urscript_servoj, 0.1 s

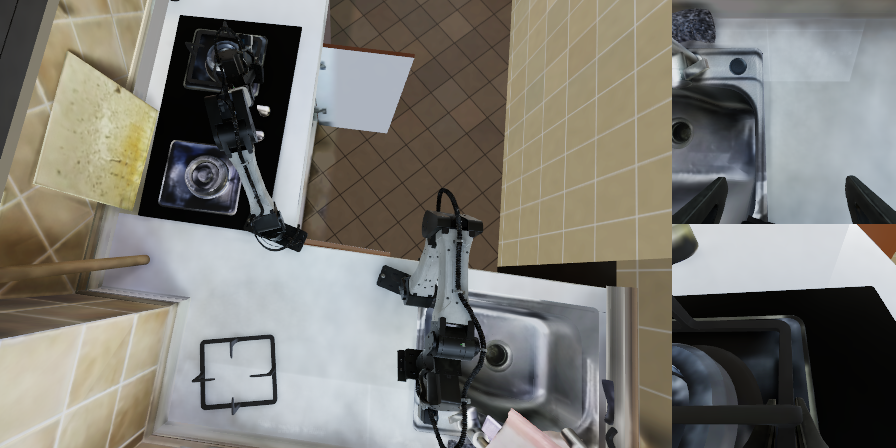R joints -144 134 80 23 19 12, -513 -537 39, -84 -22 -49, -24 97 -2, 14. L joints 15 51 58 -67 0 0, 201 285 214, 47 14 -87, 27 -96 0, 83. Camera 53 3 1070, -14 -6 -99, -38 92 0
servoj([-2.5156, 2.3352, 1.3965, 0.3982, 0.3230, 0.2126]) # right
rq_move(218) # right
servoj([0.2654, 0.8852, 1.0052, -1.1750, -0.0019, -0.0032]) # left
rq_move(30) # left

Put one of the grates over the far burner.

servoj([-2.5160, 2.3362, 1.3972, 0.3682, 0.3237, 0.2103]) # right
rq_move(255) # right
rq_move(27) # left
